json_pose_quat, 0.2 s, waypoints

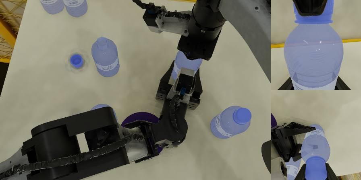R 363 -112 153, 0 -1 -100, 97 -26 0, 30. L 356 -111 57, 99 -16 0, -16 -99 0, 58. Camera 92 -22 701, 29 4 -96, 13 -99 0
{"right": {"position": [0.363, -0.112, 0.153], "rotation": [0.002, 0.793, 0.609, -0.002], "gripper": 0.030}, "left": {"position": [0.356, -0.111, 0.057], "rotation": [0.056, 0.707, -0.056, 0.703], "gripper": 0.058}}

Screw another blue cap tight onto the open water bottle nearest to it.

{"right": {"position": [0.360, -0.114, 0.134], "rotation": [0.004, 0.933, 0.360, -0.015], "gripper": 0.026}, "left": {"position": [0.355, -0.111, 0.057], "rotation": [0.056, 0.706, -0.056, 0.703], "gripper": 0.018}}
